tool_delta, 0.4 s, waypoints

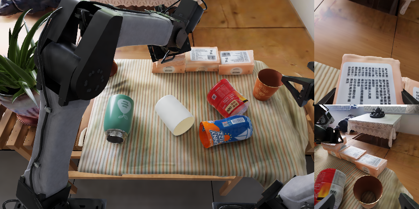R 347 399 383, -48 26 84, 87 1 49, 92. L 23 483 586, -10 70 71, 96 -13 26, 79. Camera 562, -1 81 59, 100 2 0

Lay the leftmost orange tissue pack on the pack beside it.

R500500500500500500499 L497500503499500500496
